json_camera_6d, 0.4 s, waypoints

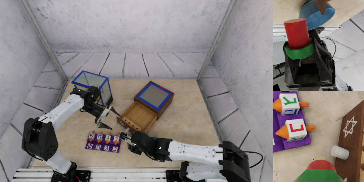R -31 260 774, -54 3 84, 39 -88 28, 47. L -118 163 757, 81 55 21, 53 -84 13, 79. Camera 879, 0 -65 -76
{"right": {"position": [-0.031, 0.260, 0.774], "rotation": [-0.748, -0.474, -0.464, 0.385, -0.880, 0.278], "gripper": 0.047}, "left": {"position": [-0.118, 0.163, 0.757], "rotation": [-0.251, -0.006, 0.968, 0.531, -0.837, 0.132], "gripper": 0.079}}

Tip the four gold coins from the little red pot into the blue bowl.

{"right": {"position": [-0.049, 0.203, 0.749], "rotation": [-0.573, -0.469, -0.672, 0.526, -0.839, 0.137], "gripper": 0.003}, "left": {"position": [-0.118, 0.163, 0.757], "rotation": [-0.252, -0.005, 0.968, 0.530, -0.838, 0.133], "gripper": 0.080}}
